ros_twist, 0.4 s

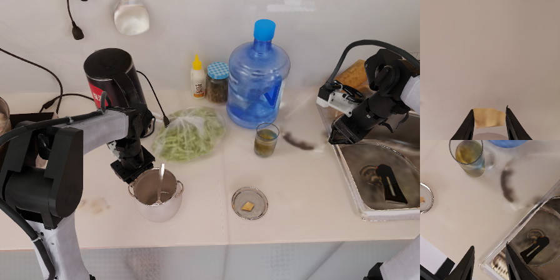R 355 -293 173, 25 22 -94, 67 -74 0, 37. L 338 240 22, 0 7 -100, 69 -72 -5, 37. Camera -103 43 725, 64 -2 -77, -3 -100 0

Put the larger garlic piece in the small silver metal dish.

right_twist: {linear: {x: 0.000, y: 0.000, z: 0.000}, angular: {x: 0.00, y: 0.00, z: 0.00}}
right_gripper: {position: 0.037}
left_twist: {linear: {x: 0.004, y: -0.023, z: 0.141}, angular: {x: 0.01, y: -0.26, z: -0.32}}
left_gripper: {position: 0.031}
